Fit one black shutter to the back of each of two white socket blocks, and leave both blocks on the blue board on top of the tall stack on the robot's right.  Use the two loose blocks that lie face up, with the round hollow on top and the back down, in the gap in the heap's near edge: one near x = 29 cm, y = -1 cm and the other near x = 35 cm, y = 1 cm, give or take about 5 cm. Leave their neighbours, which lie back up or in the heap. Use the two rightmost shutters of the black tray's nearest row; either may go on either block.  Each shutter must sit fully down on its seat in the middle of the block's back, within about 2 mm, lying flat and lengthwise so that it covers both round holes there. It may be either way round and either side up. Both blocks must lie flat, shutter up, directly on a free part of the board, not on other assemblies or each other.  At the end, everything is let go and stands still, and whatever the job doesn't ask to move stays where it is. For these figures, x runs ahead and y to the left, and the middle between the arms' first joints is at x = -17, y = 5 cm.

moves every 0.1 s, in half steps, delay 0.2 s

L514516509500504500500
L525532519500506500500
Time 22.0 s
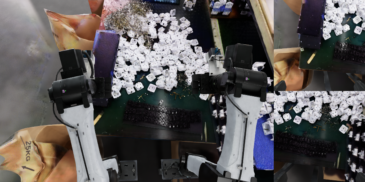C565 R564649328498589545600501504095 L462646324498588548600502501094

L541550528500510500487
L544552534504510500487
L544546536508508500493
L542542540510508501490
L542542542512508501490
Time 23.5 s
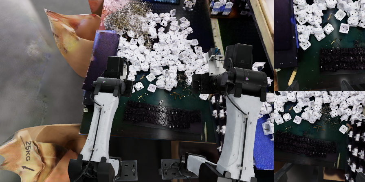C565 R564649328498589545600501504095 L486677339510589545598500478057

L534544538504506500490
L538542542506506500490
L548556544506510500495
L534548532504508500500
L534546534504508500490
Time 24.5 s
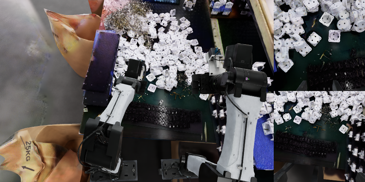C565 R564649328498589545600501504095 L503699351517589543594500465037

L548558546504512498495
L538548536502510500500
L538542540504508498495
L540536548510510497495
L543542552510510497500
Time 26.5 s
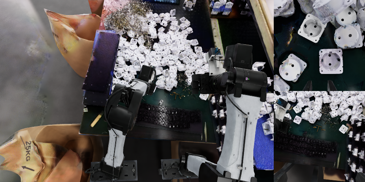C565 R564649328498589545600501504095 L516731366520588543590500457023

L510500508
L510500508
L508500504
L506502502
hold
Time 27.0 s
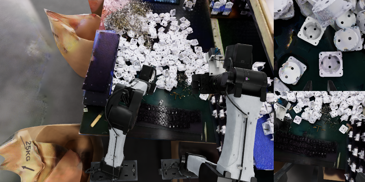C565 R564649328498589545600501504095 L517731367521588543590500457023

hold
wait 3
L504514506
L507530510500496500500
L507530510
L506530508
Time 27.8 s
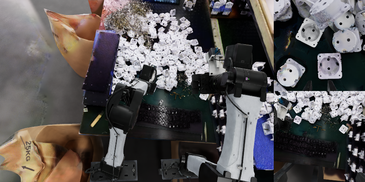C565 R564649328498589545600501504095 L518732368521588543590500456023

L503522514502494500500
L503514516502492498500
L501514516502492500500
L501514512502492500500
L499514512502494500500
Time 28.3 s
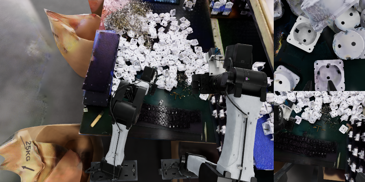C565 R564649328498589545600501504095 L520739369522588542590500455023

L499516510500494500500
L497516510500494500500
L499514512500494500500
L497512510500494500500
L496508506500494500500
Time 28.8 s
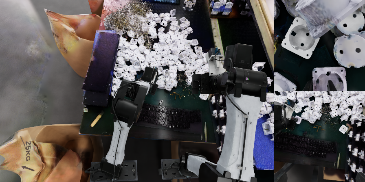C565 R564649328498589545600501504095 L521742371522588543590499456023

L496504504500494500500
L494502502500494500495
L494502502500494502495
L494502502500494502492
L494502502500494502492
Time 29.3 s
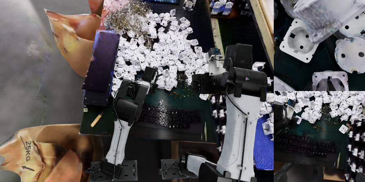C565 R564649328498589545600501504095 L521743372522588543590499456020

L494502500500494500493
L496502500500496500495
L496502500500498502495
L496502498500498502495
L498502498500500502495
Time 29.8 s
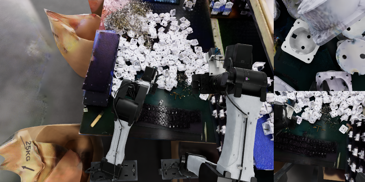C565 R564649328498589545600501504095 L521743372521588543590499457009

L498502498500500500495
L498502498500500500495
L498502498500500500506
L498502496
L498502496
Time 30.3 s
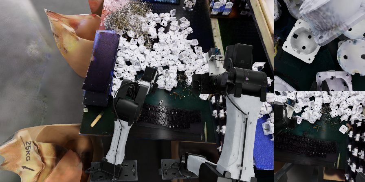C565 R564649328498589545600501504095 L521743372521587544591499458008

L498502496
L498502496
L498502496
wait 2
R496506502498502506500 L495482486
R492514504495506512500 L489462475
R484524507491510522500 L484438463
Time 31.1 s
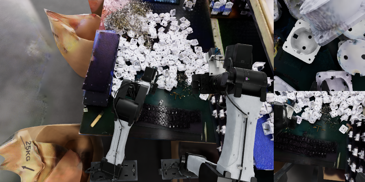C565 R564649328498589545600501504095 L521743372521587544591500458008

R478534509486516529500 L482412461498498498500
R480532507486516529500 L489408477504498494500
R476534505484518533493 L501410490509492482500
R472536505482522539493 L506424492510486470500
R468542502478526543493 L514438497508480460500
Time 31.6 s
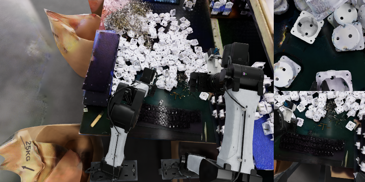C565 R562653329492591541600509499095 L518735366520588543591499458008

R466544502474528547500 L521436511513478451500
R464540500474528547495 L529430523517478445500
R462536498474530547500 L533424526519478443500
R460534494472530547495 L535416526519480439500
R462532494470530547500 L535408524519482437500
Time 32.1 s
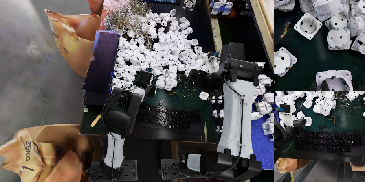C565 R557660331476592532593531481083 L519730362531582548594481471008

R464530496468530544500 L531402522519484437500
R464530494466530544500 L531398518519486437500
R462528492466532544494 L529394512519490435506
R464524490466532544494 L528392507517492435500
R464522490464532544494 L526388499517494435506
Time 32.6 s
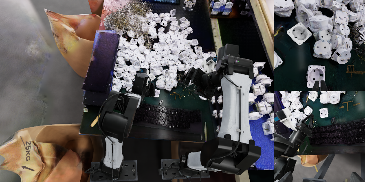C565 R552666333459588524579547461078 L522722362548567557587453482003

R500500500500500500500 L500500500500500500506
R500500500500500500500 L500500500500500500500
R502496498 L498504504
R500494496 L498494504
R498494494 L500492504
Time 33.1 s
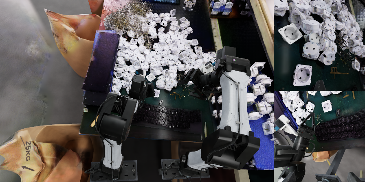C565 R550670334452585520569551449072 L523718360556558560578439487000

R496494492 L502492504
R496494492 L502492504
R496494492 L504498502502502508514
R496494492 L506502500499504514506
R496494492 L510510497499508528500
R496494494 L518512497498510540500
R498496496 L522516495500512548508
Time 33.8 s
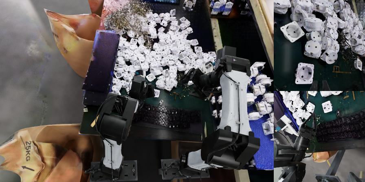C565 R551670334452585521569551450072 L523720359554561558580441488006

R498496498 L516522491497512554508
L511530489495512558509
L505536488493512562505
L503542486491510564507
L499546482491510564505
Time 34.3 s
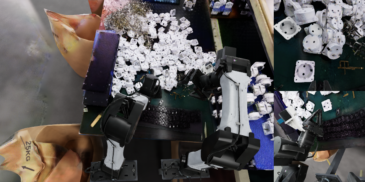C565 R550669333452585520569551449072 L529722358543572554590461481012

L495550488491508558506
L492552496491508552500
L490552509494504536500
L489548515497502524500
L491538518499500514500
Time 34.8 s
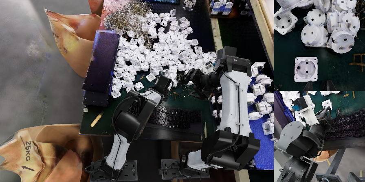C565 R550669333452585520569551449072 L533731357519585548596492475022

L497528520499500510500
L501518522502502506500
L503512522
L501506518
L503506518
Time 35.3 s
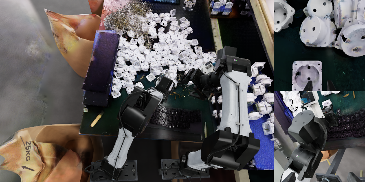C565 R550669333452585520569551449072 L533738358514588546597498474022

L505506520
L505510522
L503512522
L501508518
L499502516
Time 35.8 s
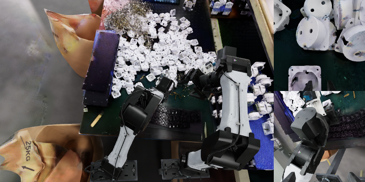C565 R550669333452585520569551449072 L533741359513588546596499473022

L499496516504500500495
L499496514504500500495
L499496514504500500492
L499496512504500502492
L499498510502500502494
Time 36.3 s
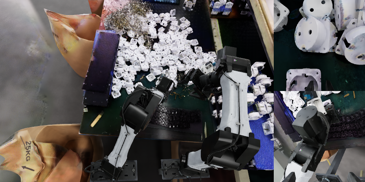C565 R550669333452585520569551449072 L533742360514588546596499473017

L498498508502500502495
L498500504500500502495
L496502500500500502495
L496504498
L496504498
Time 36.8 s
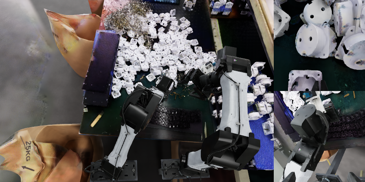C565 R550669333452585520569551449072 L534741361514587547596499473005

L496504498
L496504498
L496504498500498500506
L498504498
L498504498
L498504496
L498504496
L498504496
L498504496
L498504496
L498504496
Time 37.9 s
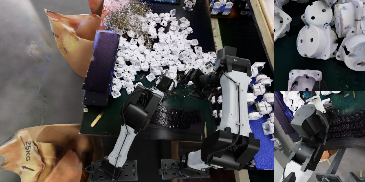C565 R550669333452585520569551449072 L534741362513587548596500473004

L498502496
L498502496
L498502496
L498502496
L498502496
L498502496
L498502496
L498502496
L498502496
L498502496
L498502496
L498502496
L498502496
L498502496
L498502496
hold
L500502498498500500515
L500502498498500500515
L500500498500502500510
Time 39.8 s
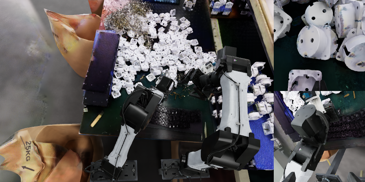C565 R550669333452585520569551449072 L534741362513586548596500474006

L509492510
L511490513504502496500
L513488513506502496500
L511494513506502496500
L511498513506502496500
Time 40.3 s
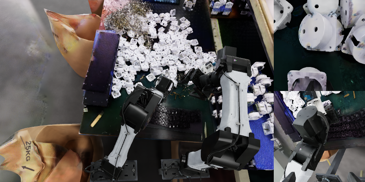C565 R550669333452585520569551449072 L532743360511588545597501474017

L511500511
L510500508
L508498506502502498495
L508496506502502498495
L508496506502502498493
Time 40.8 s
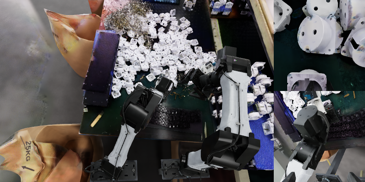C565 R550669333452585520569551449072 L532744360512588546597500474017

L508496506502502498495
L508496506502502500495
L506496504502502500495
L504498504502500500495
L502498502500500500495
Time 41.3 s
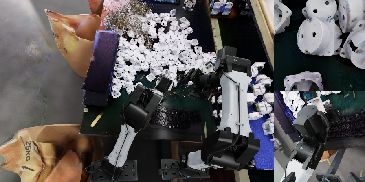C565 R550669333452585520569551449072 L533743361513587547597500474010

L500498502500500500506
hold
hold
hold
hold
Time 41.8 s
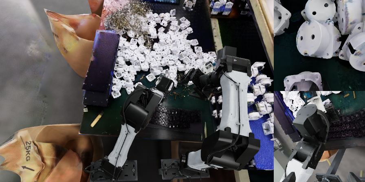C565 R550669333452585520569551449072 L533743361513587547597500474010

R500502500500500500484 L497480488
R500500500500500500484 L495462478
R500502500500500500491 L490436465500500498500
L486410457
L494412466504498494500
L501420474505492482500
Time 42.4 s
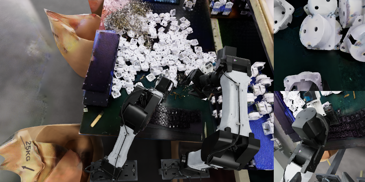C565 R550669333452585521569551449056 L531740359512588546597500474010

L499434474503486474500
L499446480502482462500
L506442498504480452500
L513436513509480446500
L515434519511478442500
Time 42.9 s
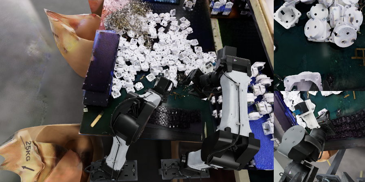C565 R550669333452585521569552450056 L532728353520585548597490477010

R496504498494504506500 L515428515511480440500
R492508498490508509500 L517422513511482438500
R484512495483514519500 L517414513511484438500
R478518495475518527500 L515408511513486437500
R476524495468524534500 L514404505513490437500
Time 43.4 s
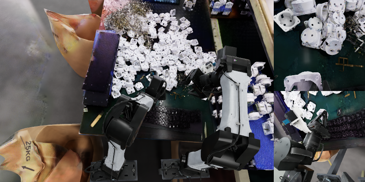C565 R550669333451584521568552448056 L532721355538576554592462489010

R476526495464526536500 L512402501511492436500
R474524495460528538500 L510396499511494434500
R472518495460528538500 L508392494513496435500
R472516495458528540500 L505388484513500435500
R474516493458530540500 L503384478513502437500
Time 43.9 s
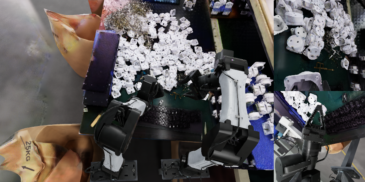C565 R546671333440578516552554433056 L532711355554560559577436494010

R476514493456530540500 L499378472513506437500
R476512495456528540500 L498376464513510437500
R478508497456528538500 L494378454513514439500
R480508495456526536500 L493384446513518443500
R484504493462522530500 L496402452512516453500
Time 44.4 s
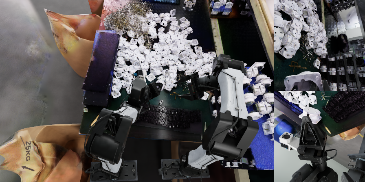C565 R542674334426566512526545415056 L530695351571534561548412493010

R486504493467518526500 L496412452512516461500
R488504493469516524500 L498422454512516467500
R488504493471514523500 L494430454512516471500
R490506494473512519500 L494434458511514475500
R492504494477510517500 L494444464511512481500
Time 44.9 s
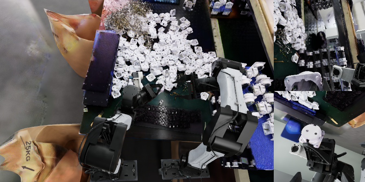C565 R540675334419557512511534407056 L529683344581514556525404489010

R494504494477508515500 L496450468511510485500
R494506494479506513500 L496456470511508487500
R494506492479506513500 L496462470509508488500
R494504492481506513500 L494466470507508488500
R494504492481506513500 L493464472509506488500
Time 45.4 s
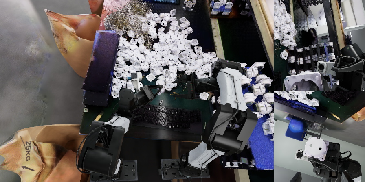C565 R539675335416554512505529404056 L528678339585506552515402486010

R496506492479506513500 L493466472509506488500
R496506492481506511500 L495470478508504490500
R496506492484504509500 L495472482508504492500
R497506490486504507500 L495474486508502494500
R496506492486502507500 L495478486506502496500
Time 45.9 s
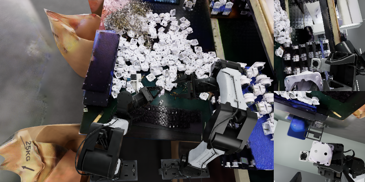C565 R539675335415551512502526403056 L528676337587502550511402485010

R498506492488502507500 L495480486506502496500
R498502494492502506500 L497480488506502496500
R498500496 L497486490
L498490494
L498496496
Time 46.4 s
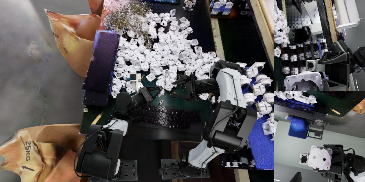C565 R539676334414549510500520402056 L527674336587500549509402483010

hold
hold
hold
R502500502
R504502506
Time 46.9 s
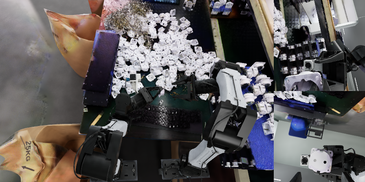C565 R539676334413549510499519402056 L527673335587498549508402481010

R504504508502498498500
R504504508
R504504508
R504502508
R504502506
R504500506
R504500504
hold
